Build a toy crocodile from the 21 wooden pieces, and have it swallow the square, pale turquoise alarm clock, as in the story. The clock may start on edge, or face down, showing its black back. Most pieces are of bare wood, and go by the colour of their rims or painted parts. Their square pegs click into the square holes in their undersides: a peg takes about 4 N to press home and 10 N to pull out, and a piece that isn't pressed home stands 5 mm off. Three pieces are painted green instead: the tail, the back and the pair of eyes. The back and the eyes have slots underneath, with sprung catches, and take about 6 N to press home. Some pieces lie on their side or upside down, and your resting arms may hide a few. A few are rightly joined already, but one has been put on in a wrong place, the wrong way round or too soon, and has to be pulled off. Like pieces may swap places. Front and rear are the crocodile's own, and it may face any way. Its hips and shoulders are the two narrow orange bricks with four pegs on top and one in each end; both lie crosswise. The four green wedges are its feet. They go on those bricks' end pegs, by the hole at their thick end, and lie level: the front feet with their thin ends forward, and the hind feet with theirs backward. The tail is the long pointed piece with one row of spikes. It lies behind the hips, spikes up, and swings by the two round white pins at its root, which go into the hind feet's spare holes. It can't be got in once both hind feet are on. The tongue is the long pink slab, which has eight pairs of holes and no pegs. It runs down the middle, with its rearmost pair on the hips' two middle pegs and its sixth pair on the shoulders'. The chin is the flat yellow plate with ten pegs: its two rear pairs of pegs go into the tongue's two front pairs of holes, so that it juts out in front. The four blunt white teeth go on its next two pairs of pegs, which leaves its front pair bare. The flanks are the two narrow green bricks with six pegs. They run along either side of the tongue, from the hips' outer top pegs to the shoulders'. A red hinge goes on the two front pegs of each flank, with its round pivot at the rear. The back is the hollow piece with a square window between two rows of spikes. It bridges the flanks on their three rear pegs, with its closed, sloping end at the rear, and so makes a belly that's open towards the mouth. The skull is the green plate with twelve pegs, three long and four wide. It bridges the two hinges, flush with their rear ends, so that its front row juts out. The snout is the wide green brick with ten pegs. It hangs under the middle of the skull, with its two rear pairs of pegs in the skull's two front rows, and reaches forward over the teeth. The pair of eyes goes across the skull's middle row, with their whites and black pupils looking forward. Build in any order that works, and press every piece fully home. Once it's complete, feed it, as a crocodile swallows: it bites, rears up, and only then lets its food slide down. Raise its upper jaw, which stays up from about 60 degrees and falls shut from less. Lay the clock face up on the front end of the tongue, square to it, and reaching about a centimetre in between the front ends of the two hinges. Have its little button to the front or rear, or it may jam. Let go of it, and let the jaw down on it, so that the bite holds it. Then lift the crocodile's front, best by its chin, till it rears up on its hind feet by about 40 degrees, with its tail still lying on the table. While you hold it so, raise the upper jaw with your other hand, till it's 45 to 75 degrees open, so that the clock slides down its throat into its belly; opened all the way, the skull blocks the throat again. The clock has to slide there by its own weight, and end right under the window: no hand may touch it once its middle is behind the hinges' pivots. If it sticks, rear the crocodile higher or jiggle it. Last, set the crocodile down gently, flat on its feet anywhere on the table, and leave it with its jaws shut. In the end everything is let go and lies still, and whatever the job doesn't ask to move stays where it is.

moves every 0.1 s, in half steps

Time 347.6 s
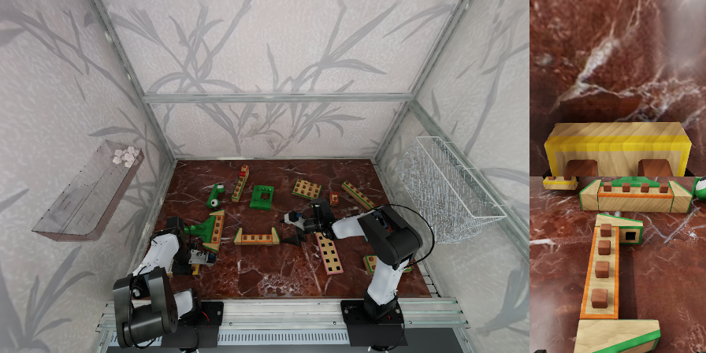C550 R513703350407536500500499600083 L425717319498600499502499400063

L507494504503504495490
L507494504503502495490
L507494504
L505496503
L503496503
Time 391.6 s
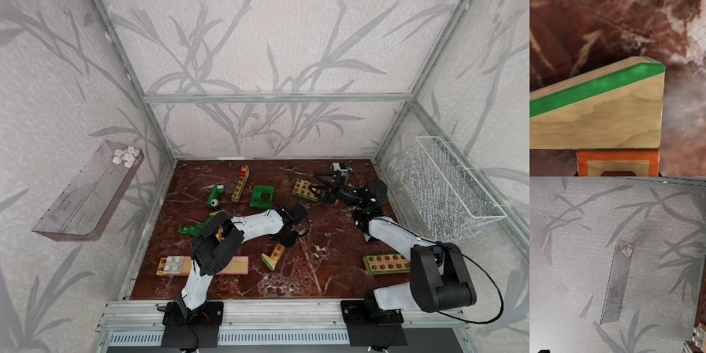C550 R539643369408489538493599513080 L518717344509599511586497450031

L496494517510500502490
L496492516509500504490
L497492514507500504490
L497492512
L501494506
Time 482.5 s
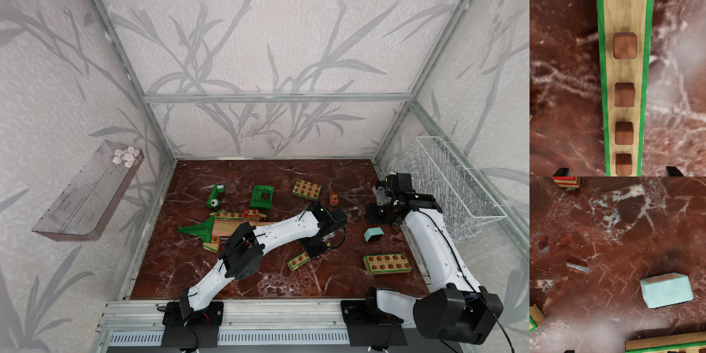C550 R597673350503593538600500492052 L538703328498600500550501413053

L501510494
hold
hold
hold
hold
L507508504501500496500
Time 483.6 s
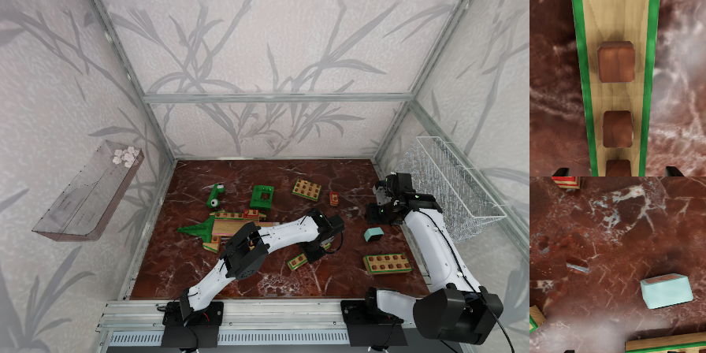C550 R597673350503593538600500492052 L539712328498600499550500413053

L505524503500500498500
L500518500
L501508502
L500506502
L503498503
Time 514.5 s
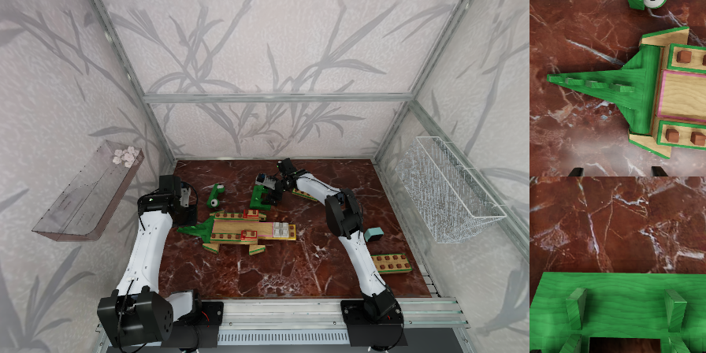C550 R494710400429570510514500599089 L429676347497594533600500509037

R501496506
R501496504
R499496504
R499496504
R500494502
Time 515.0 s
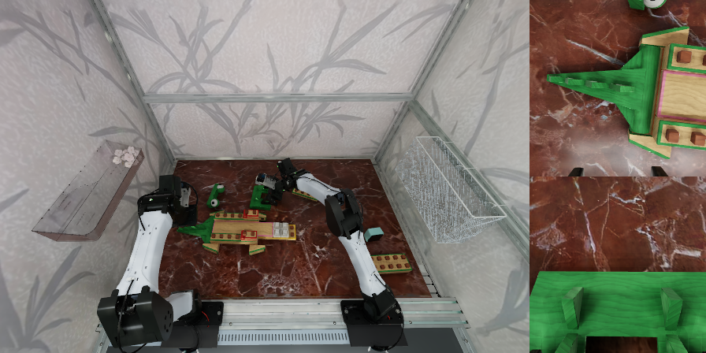C550 R494710400429570511515500599089 L429675347497594533600500509037

R500494502
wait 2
R500498500500500500460
R500498500500500500460
R500498500500500500460
R500498500500500500460
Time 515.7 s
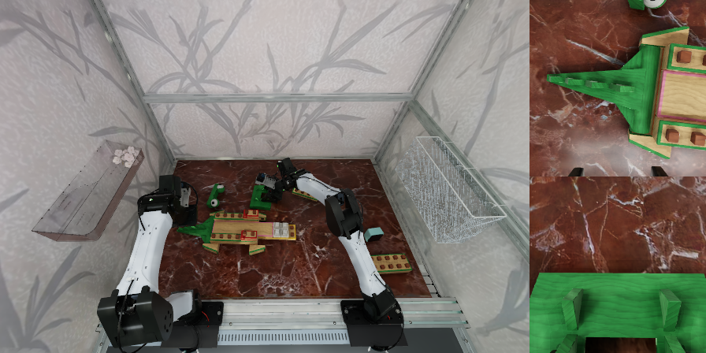C550 R494709401429570511515500599066 L429675347497594533600500509037

R500498500500500500460
R500498500500500500460
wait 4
R500490500
R500478500
R504454491498500500490
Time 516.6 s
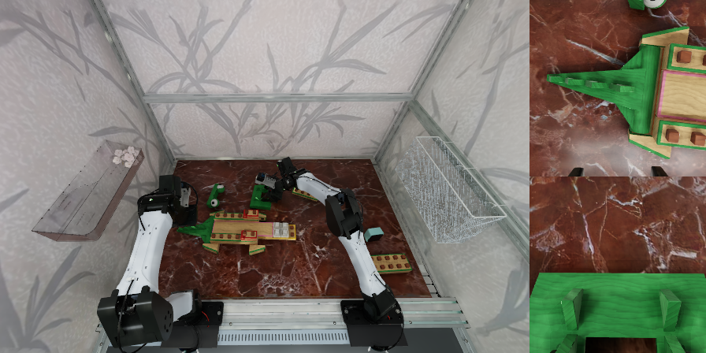C550 R494708401430570511515500599066 L429675347497594533600500509037

R509434480497498497490
R519404455495498497490
R526368436497496497490
R528328418502494500490
R530310409505492503490
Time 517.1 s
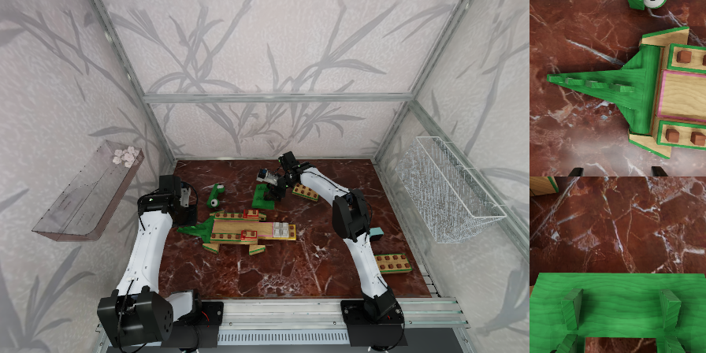C550 R497694393432573508515504599067 L429675347497594533600500509037

R532324403507492504490
R532350401507492504490
R540396386505490503490
R543428375507490504490
R551458356506490501490
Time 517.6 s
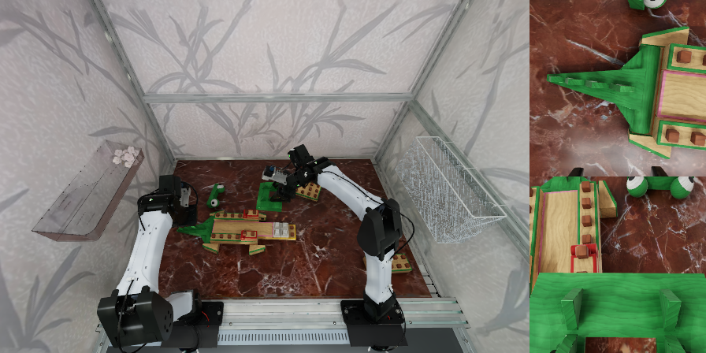C550 R504671372431572507511502599067 L429675347497594533600500509037

R552466352507490504490
R548470359513490507490
R547474367515490508490
R537500390518492511490
R527526408519492513490
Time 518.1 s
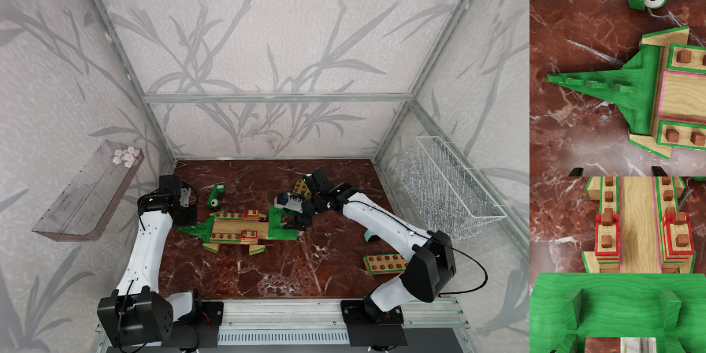C550 R514670343431572504505499600067 L429675347497594533600500509037

R520566427518494512490
R515592440518496512490
R515604446516498512490
R515604446515498514490
R511588455513498513490
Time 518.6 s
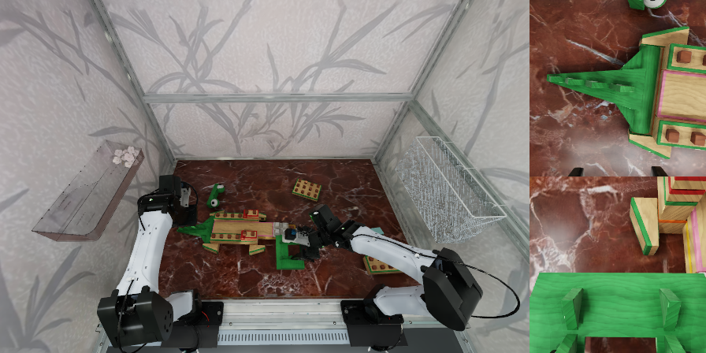C550 R521695326432573501501500600067 L429675347497594533600500509037

R507576463512498511490
R500552482510498511490
R498540491508500508490
R498530500504500507490
R501530496501500502490
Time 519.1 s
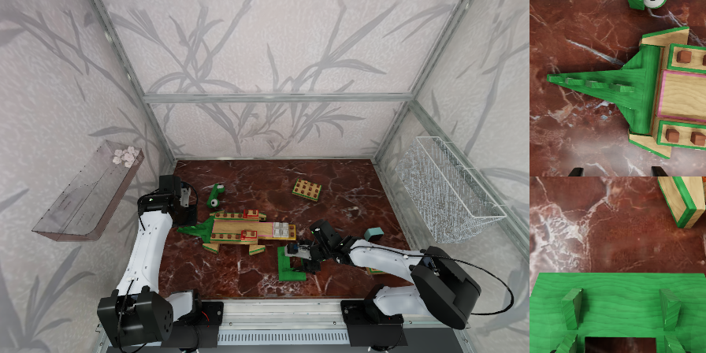C550 R523707321431572501499498600067 L429675347497594533600500509037

R504522493
R506516491498500501490
R506508491
R504504493
R504502493
R504502493
R504502493
R504502493
R504502493
R504502493
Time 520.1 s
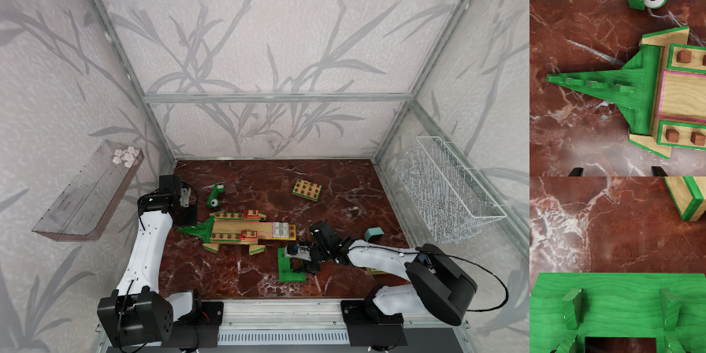C550 R523709321431573500500499600067 L429675347497594533600500509037

R504502493
R504502493
R503502495
R503500495
R503500497
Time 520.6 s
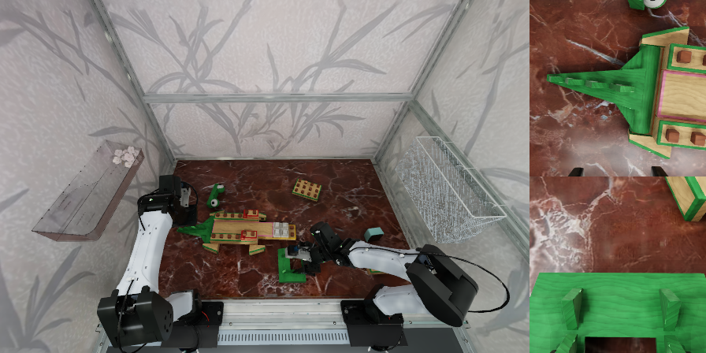C550 R523709320431572500500500600067 L429675347497594533600500509037

R501500496
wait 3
R500502500502500499522
R499504504502500499522
R501502504502500499520
R501502504
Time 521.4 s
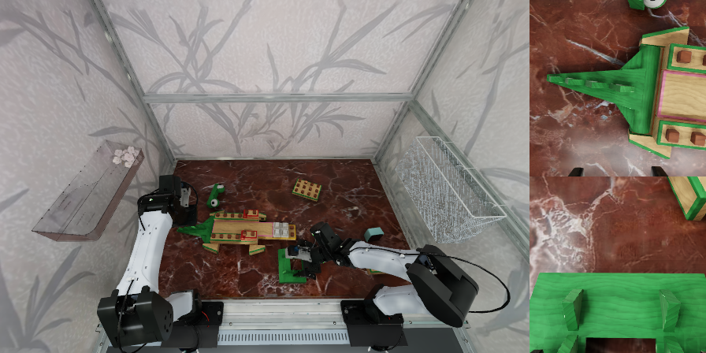C550 R523709320431572500500500600087 L429675347497594533600500509037

R501504504
R499502504
R499502504 L500500498
R499502504 L501500496
R503492505 L515502489496508501508
R507482504 L529504480491516502508
R529466501496508493500 L561504469487532503524
R546452497490514489500 L590502460485546504520
R577446506484536480500 L610500455484556506530
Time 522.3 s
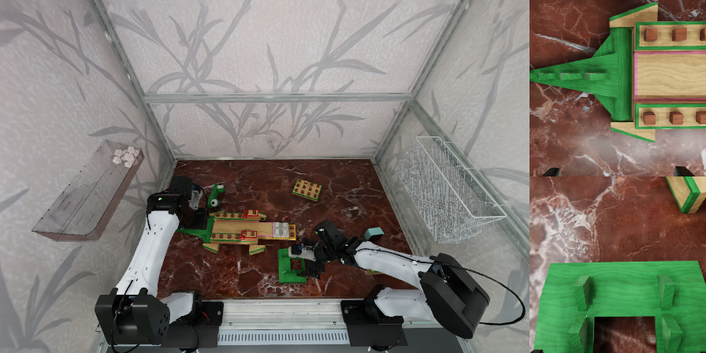C550 R528704319432574501503501600087 L439677344502596528600500492067

R603454508474554471500 L616496454486560509520
R622460521471572468500 L623494452487566509517
R630464532471584468500 L629496453485570511507
R629460535474590471500 L634500450483574512500
R626456539478592474500 L637502451482578514500
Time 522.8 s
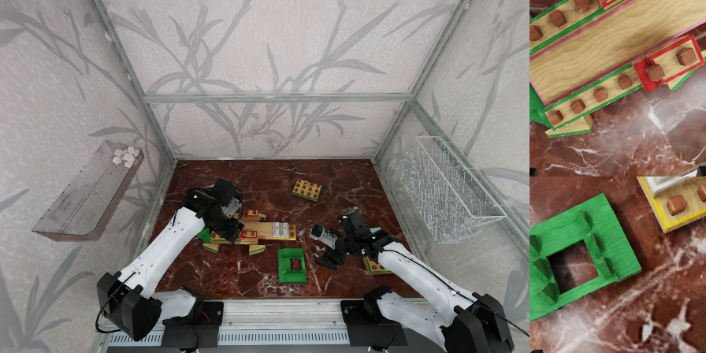C550 R549694328447583520547508588087 L468675336508598517584502446088

R627452543479592476500 L638502449484580517500
R627452545481594477500 L638502449486582517500
R629450546482594479500 L639510453490580516500
R629450544484594480500 L640518458493578513500
R631452544484596482500 L633546460493574513500
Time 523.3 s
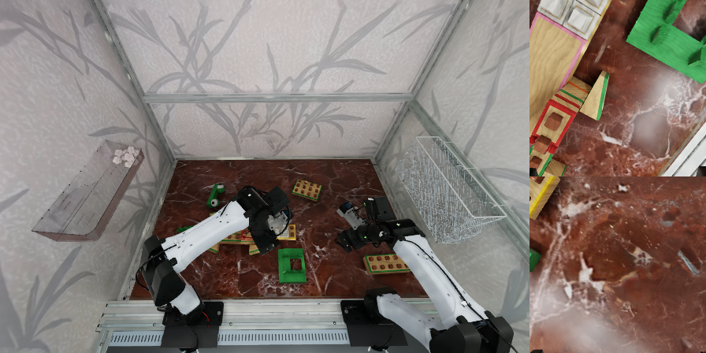C550 R573684339474589537588507546087 L499677328507599507544503410088

R630452542484596482500 L630566466495570511500
R622452542487590485500 L618588465495566511500
R613452542489582485500 L617596467496562509500
R586462535494560490500 L595590472496550507500
R563468530498542493500 L577582478497538505500
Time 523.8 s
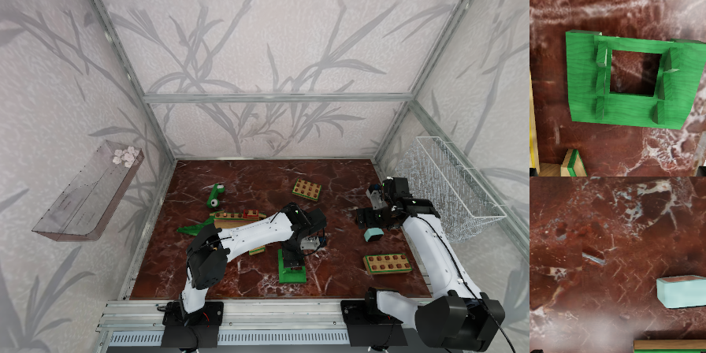C550 R593675349498592538600502500087 L521695322500600502507502400088

R537482515499524494500 L539558483497522503500
R523486508499514496500 L513540487497510503500
R516492504499510496500 L501520488497504503500
R513492505501510496500 L495516486495504505500
R513492505501508496500 L493516486495504505500
